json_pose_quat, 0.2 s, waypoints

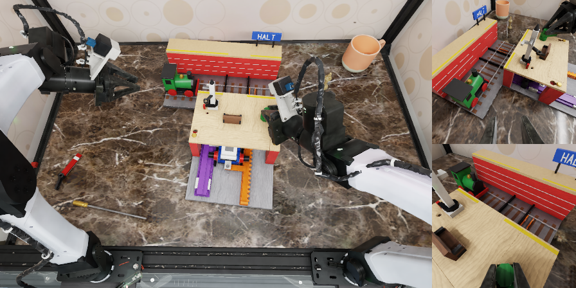R 357 -111 142, 73 47 -50, 53 -85 -2, 18. L 405 227 200, 27 -85 -46, -94 -33 7, 25. Camera -3 5 702, 43 3 -90, 1 -100 -3
{"right": {"position": [0.357, -0.111, 0.142], "rotation": [0.145, -0.834, -0.235, -0.477], "gripper": 0.018}, "left": {"position": [0.405, 0.227, 0.200], "rotation": [0.323, 0.708, -0.478, 0.407], "gripper": 0.025}}

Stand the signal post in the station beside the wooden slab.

{"right": {"rotation": [0.145, -0.834, -0.234, -0.477], "gripper": 0.000}, "left": {"position": [0.384, 0.259, 0.219], "rotation": [0.278, 0.733, -0.454, 0.423], "gripper": 0.026}}
